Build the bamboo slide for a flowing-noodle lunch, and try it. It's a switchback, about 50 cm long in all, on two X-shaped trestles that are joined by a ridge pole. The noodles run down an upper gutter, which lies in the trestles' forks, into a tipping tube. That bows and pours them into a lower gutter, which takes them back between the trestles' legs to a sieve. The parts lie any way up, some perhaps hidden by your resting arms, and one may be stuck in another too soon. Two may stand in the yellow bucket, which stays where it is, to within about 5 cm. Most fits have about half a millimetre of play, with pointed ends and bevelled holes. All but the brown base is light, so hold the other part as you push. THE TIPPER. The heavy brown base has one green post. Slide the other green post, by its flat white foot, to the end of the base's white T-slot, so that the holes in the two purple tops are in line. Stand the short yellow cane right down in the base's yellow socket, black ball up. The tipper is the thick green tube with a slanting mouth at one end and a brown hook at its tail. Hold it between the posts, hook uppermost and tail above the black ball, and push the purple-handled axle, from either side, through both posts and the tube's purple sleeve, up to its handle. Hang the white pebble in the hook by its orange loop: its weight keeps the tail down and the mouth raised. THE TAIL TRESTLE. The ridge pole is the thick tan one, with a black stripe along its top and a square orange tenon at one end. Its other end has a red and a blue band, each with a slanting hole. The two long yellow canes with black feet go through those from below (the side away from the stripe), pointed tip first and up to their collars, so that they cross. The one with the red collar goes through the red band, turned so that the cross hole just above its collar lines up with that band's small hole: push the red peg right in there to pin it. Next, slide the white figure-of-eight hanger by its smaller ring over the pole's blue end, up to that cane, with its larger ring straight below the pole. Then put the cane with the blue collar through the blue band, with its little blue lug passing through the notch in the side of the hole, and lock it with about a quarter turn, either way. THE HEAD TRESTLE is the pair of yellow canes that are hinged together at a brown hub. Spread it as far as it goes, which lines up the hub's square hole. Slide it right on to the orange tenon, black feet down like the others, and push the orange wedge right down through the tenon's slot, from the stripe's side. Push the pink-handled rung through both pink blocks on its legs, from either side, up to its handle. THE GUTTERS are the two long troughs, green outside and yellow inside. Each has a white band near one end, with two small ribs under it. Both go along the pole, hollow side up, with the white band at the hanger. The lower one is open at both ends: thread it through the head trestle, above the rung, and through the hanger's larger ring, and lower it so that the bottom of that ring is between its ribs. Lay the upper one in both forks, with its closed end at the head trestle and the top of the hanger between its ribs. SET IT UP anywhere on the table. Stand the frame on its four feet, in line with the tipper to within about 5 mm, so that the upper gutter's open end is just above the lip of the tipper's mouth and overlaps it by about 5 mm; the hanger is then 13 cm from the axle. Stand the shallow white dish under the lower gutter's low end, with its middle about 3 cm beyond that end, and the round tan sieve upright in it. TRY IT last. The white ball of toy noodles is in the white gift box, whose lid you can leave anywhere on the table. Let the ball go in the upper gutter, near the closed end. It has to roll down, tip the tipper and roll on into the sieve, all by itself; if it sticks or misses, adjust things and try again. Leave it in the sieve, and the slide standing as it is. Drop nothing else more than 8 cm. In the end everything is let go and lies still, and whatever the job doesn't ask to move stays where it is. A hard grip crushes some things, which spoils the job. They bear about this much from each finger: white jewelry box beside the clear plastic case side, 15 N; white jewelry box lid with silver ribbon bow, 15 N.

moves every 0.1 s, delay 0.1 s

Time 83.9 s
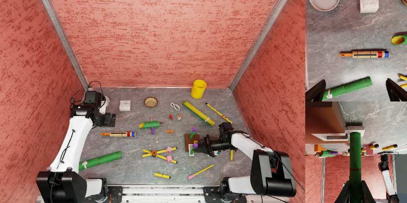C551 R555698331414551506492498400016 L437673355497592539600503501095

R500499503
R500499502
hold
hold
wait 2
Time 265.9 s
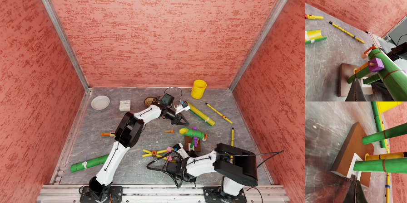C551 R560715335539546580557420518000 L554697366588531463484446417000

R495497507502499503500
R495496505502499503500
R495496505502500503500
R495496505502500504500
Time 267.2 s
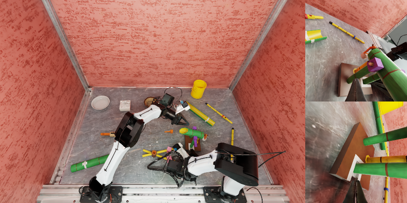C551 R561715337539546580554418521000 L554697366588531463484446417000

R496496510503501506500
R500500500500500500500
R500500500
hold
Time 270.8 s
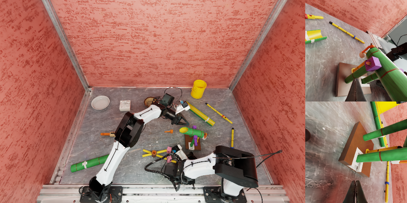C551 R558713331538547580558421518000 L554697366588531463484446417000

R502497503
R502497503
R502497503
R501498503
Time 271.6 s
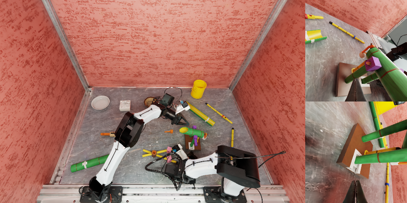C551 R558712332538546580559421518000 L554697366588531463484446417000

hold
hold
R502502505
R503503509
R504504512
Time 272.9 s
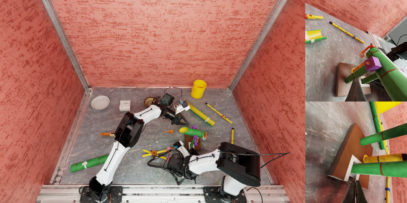C551 R561714338539546580558420518000 L554697366588531463484446417000

R496500503
R497499502
R498499501
R498500501
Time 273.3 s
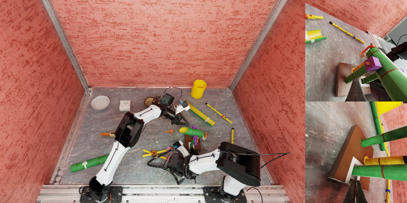C551 R561715338538546580558420518000 L554697366588531463484446417000

hold
hold
hold
hold
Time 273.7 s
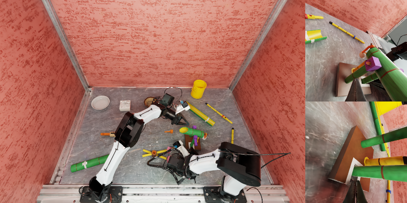C551 R560714339538546580558421518000 L554697366588531463484446417000

R500500503
R501500505
R501500507
R500500508
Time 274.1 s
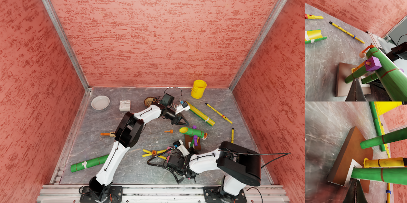C551 R561714340538546580558421517000 L554697366588531463484446417000

R499500505
R498500503
R498500502
R498500502
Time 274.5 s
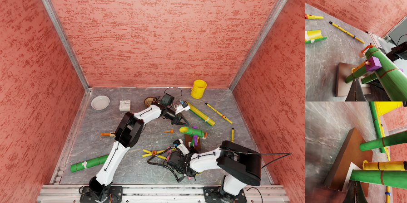C551 R561714341538546580557420518000 L554697366588531463484446417000

R498500501
R498500501
R498500501
R499500501
R498500501
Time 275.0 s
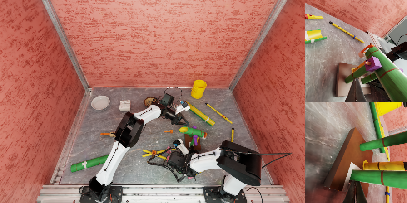C551 R561714341538546580557420518000 L554697366588531463484446417000

R496498493
R494497487
R493496484
R494495483
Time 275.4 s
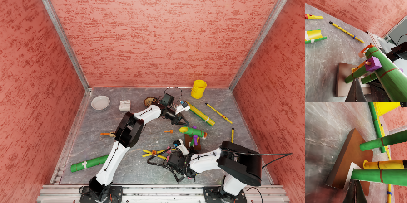C551 R559714340537546581560422517000 L554697366588531463484446417000

R499496484
R502497485499500496500
R504497485498500495500
R503497486498500495500
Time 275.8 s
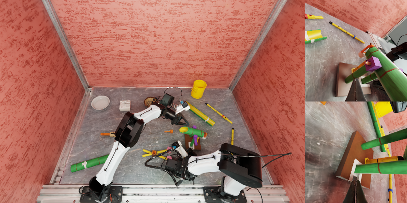C551 R557712337535546581562423517000 L554697366588531463484446417000

R502496487498501495500
R501497488498501496500
R503499489498500495500
R506501491498500494500
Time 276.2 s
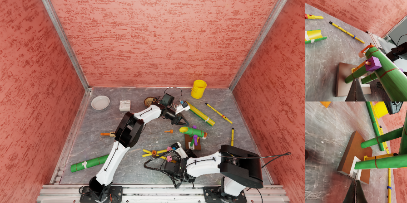C551 R556711335535546582563424516000 L554697366588531463484446417000

R507502493497500494500
R506502494497500494500
R505503494497500494500
R505503494497500494500
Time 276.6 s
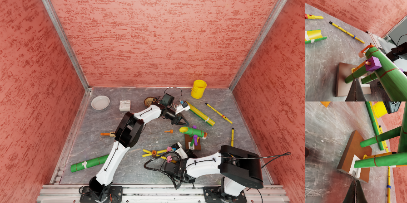C551 R556710334535545582562423516000 L554697366588531463484446417000

R504502495498500495500
R503501496498500496500
R502501498
hold
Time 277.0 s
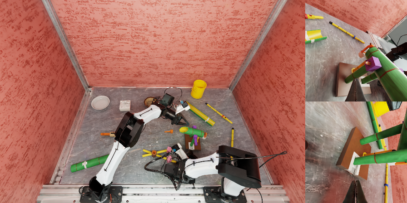C551 R557711333537545581559421517000 L554697366588531463484446417000

hold
hold
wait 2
R500490495495499499500
R500481489490498497500
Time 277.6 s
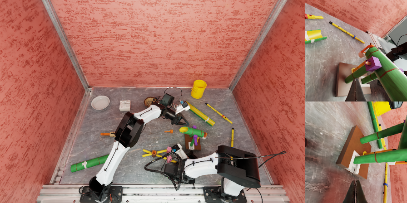C551 R557711332538546580558421518000 L554697366588531463484446417000

R503470483484498496500
R507463479481497494500
R515464475478497490500
R521467472475496487500
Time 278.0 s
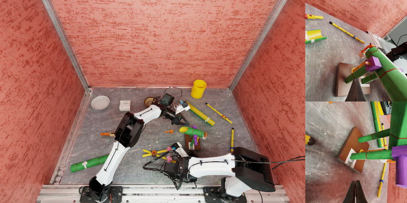C551 R555702329536556575559424528000 L554697366588531463484446417000

R522476473473495486500
R520483475472495487500
R513495481471494489500
R506503485471493491500
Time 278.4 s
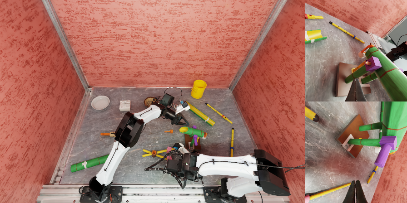C551 R558694322539569562551428548000 L554697366588531463484446417000

R497510491472491494500
R489514493472489497500
R483517496472487499500
R478519499473485502500
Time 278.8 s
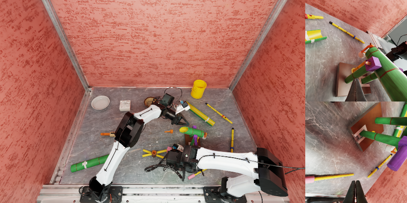C551 R558696320541580544545441567000 L554697366588531463484446417000

R473517501475484506500
R470516503476482508500
R468514505478481511500
R468514507479481512500
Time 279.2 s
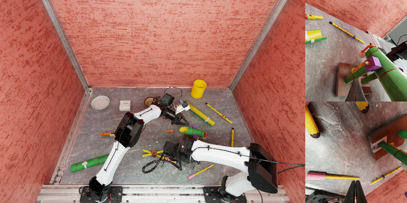C551 R552702321535590527538460584000 L554697366588531463484446417000

R468512508481480514500
R467510509482480515500
R468508510485480515500
R471506510488482514500
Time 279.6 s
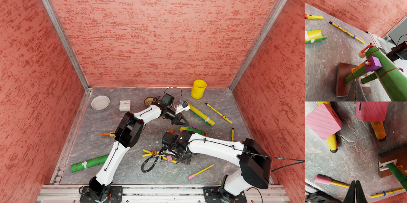C551 R545705324523596513528481594000 L554697366588531463484446417000

R477504508491485512500
R480503507493487511500
R482501507495489511500
R483501508496490510500
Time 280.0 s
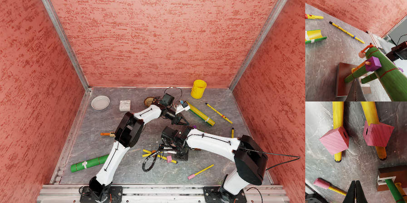C551 R540707326514599506518491598000 L554697366588531463484446417000

R484501508496490510500
R484501509497491510500
R484501509497491510500
R485500508497492509500
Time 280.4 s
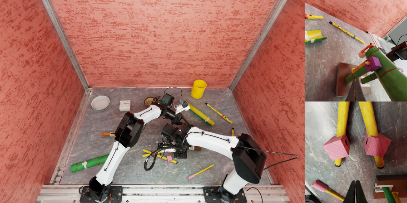C551 R538708328508600503512496599000 L554697366588531463484446417000

R487499506498494507500
R490499504499495506500
R492499503500496505500
R493499503500497505500
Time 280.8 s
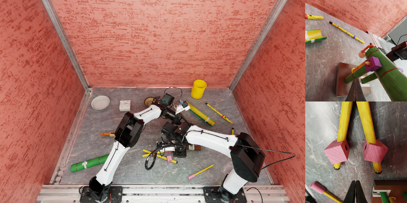C551 R536708329505600502508498600000 L554697366588531463484446417000

R493499503500498504500
R494499502500498504500
R496499502
R497499501
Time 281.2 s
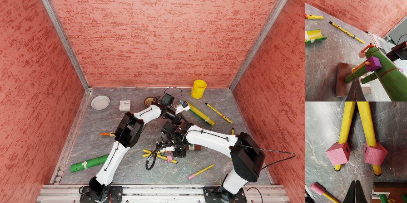C551 R535708329502600501506499600000 L554697366588531463484446417000

hold
hold
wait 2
R501507500
R501514500
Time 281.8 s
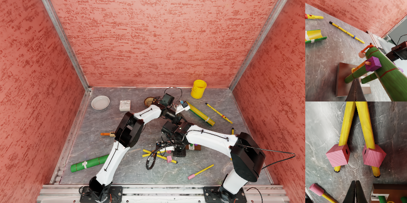C551 R534708330501600501506499600000 L554697366588531463484446417000

R501514499
R503518498
R503520498
R503522497498501498500
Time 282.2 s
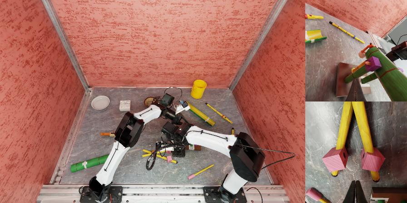C551 R533711330499600503506497600000 L554697366588531463484446417000

R504518497498501497500
R503516497
R503515497
R504516496
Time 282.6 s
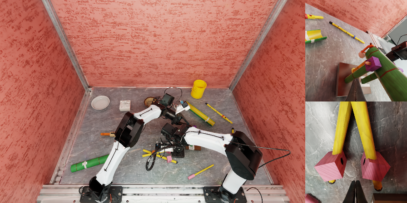C551 R533714331499600502506498600000 L554697366588531463484446417000

R504517495
R504518495
R504515495499500498500
R505512496
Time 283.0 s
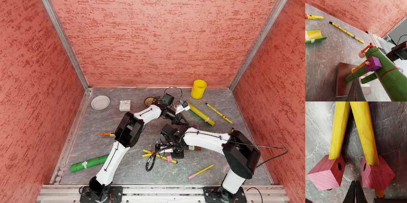C551 R533717331499600502506498600000 L554697366588531463484446417000

R505509496
R504508496498501498523
R505507495498501498523
R505507495498501497516
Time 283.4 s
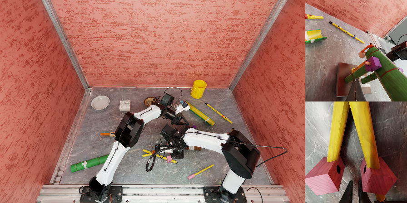C551 R533718331499600503506497600015 L554697366588531463484446417000

R505507495498501498500
R504505497
R502503498
R500500499500500500523
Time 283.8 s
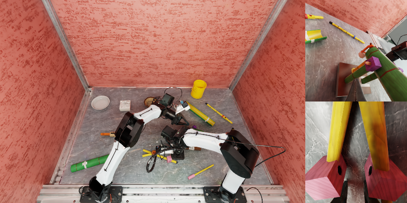C551 R534719330501600501506499600023 L554697366588531463484446417000

R500500500500500500523
R500499500500500500512
hold
hold
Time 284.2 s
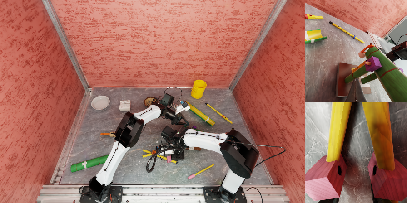C551 R534719330501600501506499600045 L554697366588531463484446417000

hold
R500500500500500500523
R500499500500500500523
R500499500500500500512
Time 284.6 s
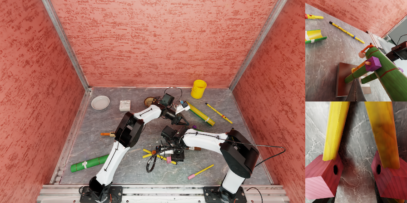C551 R534719330501600501506499600062 L554697366588531463484446417000

R499500500
R499500501
hold
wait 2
R499500501500500500489
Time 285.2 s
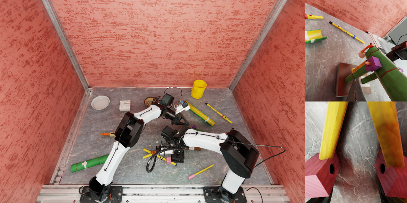C551 R534719330501600501506499600067 L554697366588531463484446417000

R499500501500500500489
R499499500500500500493
hold
R499498501
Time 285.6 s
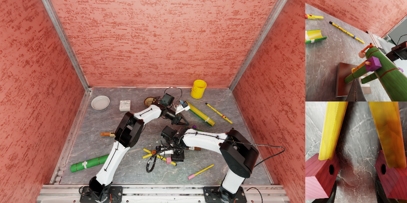C551 R535720329501600501506499600057 L554697366588531463484446417000

R498498501
R498498501
hold
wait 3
R493500500501500500460
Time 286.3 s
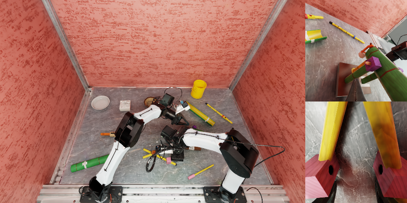C551 R534719330501600501506499600057 L554697366588531463484446417000

R486500501501499500460
R487500501500499500473
R488501501500500499493
R491502500
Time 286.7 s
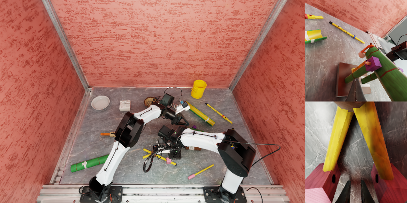C551 R530719331499600502505498600012 L554697366588531463484446417000

R490502499
R494502499
R496502499
R497502499499499498500
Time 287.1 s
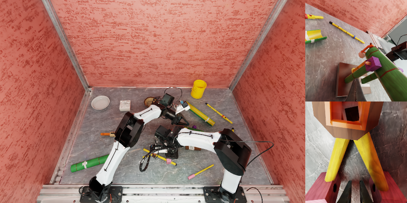C551 R526719331499600502505498600011 L554697366588531463484446417000

R495502500
R494502500
R495502499
R498502498
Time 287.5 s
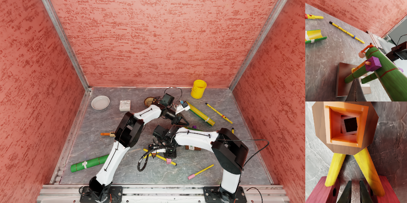C551 R524719332499600502505498600011 L554697366588531463484446417000

R501502498
R502502498500500498514
R502502499500500498514
R502502499500500498507
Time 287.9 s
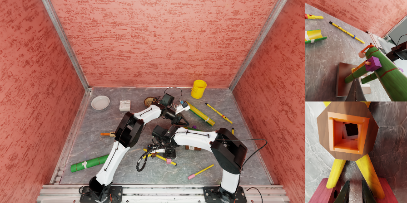C551 R523719331500600502505498600020 L554697366588531463484446417000

R502502499
R502502499
R502502499
R502502500500500499515
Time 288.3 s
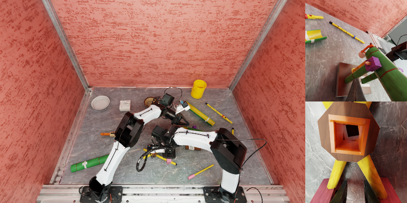C551 R523719331500600502505498600024 L554697366588531463484446417000

R502501500500500499515
R501501500500500499508
hold
hold
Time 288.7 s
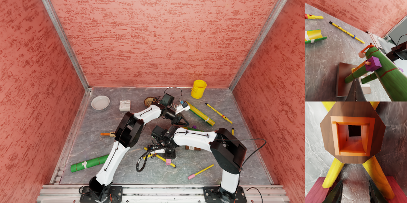C551 R523719331501600502504498600038 L554697366588531463484446417000

hold
R500500500500500501510
R500499500500500501510
R499500500500500501506
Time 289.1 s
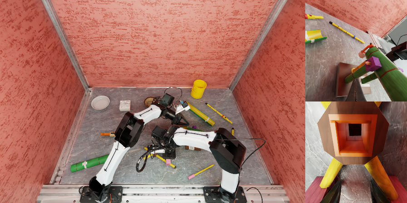C551 R523719331502600502504498600044 L554697366588531463484446417000

R499500500
R499500500
R500499500
R500500500500500501509
R500500500500500500510
R501500500500500500509
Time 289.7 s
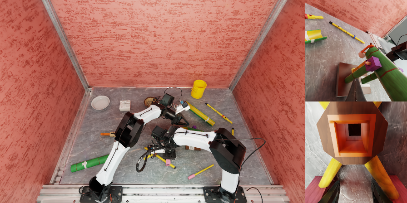C551 R524719331502600502505498600046 L554697366588531463484446417000

R500500499500500500508
R500500499500500500508
R500500499500500500508
R500500499500500500508
R500500499500500500507
R500500499500500501507
R500500499500500500507
R500501499500500500507
R500500499500500500507
R500500499500500500507
R500500499500500500482
R500501499500500500482
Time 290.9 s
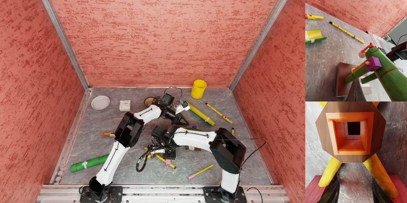C551 R524719331502600502505498600045 L554697366588531463484446417000

R500500499500500500488
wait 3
R500488500
R501475499
R500463500
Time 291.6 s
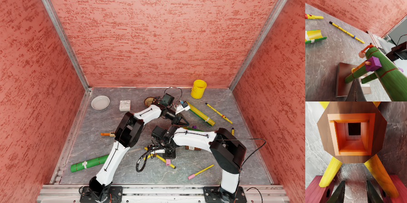C551 R524719331503600501505499600031 L554697366588531463484446417000

R499453501
R499461501
R502474499
R504487497
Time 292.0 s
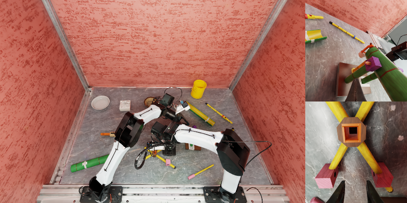C551 R523709332501600503505497600031 L554697366588531463484446417000

R503492498
R501491500
R500491500
R499492501
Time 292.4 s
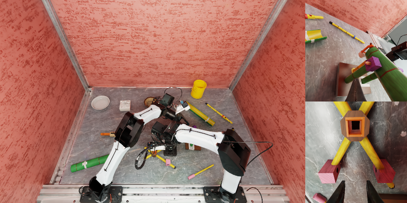C551 R524709331503600501505499600031 L554697366588531463484446417000

R498492502
R498494502
R499497501
hold
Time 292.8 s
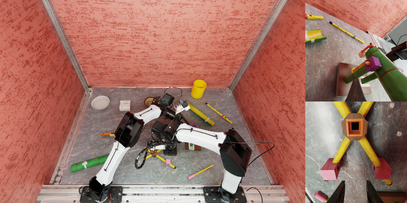C551 R523707331502600502505498600031 L554697366588531463484446417000

hold
hold
R510490498498503501500
R520480496496506502500
R530469491495509503500
